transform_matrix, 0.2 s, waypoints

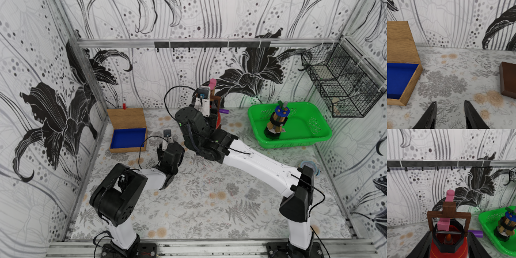R 391 23 397, 97 -23 -10, -23 -97 -1, 46. L 426 181 123, 94 14 -32, 13 -99 -4, 33. Camera -143 68 919, 63 0 -78, -1 -100 0
right matrix: 0.097 -0.233 0.968 0.391 -0.033 -0.972 -0.231 0.023 0.995 -0.009 -0.102 0.397; gripper: 0.046
left matrix: 0.327 0.132 0.936 0.426 0.004 -0.990 0.138 0.181 0.945 -0.041 -0.325 0.123; gripper: 0.033

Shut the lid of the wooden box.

right matrix: 0.096 -0.224 0.970 0.392 -0.032 -0.974 -0.222 0.025 0.995 -0.009 -0.101 0.394
left matrix: 0.351 0.104 0.930 0.441 -0.001 -0.994 0.112 0.236 0.936 -0.040 -0.349 0.144; gripper: 0.032
